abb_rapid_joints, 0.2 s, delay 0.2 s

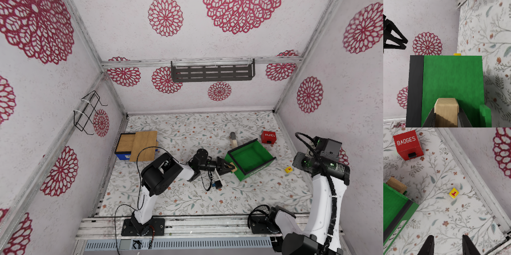R joints -31 55 64 -65 -1 1, 206 -425 229, 50 -29 -82, -51 -86 -1, 31. L joints -46 121 54 56 48 94, 241 -140 110, -10 -99 -13, -4 13 -99, 22. Camera -115 52 888, 64 1 -77, -2 -100 -3
T_ROB_R: MoveAbsJ [-30.8,55.3,63.7,-65.0,-0.7,0.5], vmax, fine, tool0;
T_ROB_R: g_MoveTo 30.6;
T_ROB_L: MoveAbsJ [-46.4,120.8,54.4,55.8,47.9,94.4], vmax, fine, tool0;
T_ROB_L: g_MoveTo 22.0;

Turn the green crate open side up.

T_ROB_R: g_MoveTo 29.6;
T_ROB_L: MoveAbsJ [-46.5,121.9,53.5,57.7,48.2,95.0], vmax, fine, tool0;
T_ROB_L: g_MoveTo 0.0;
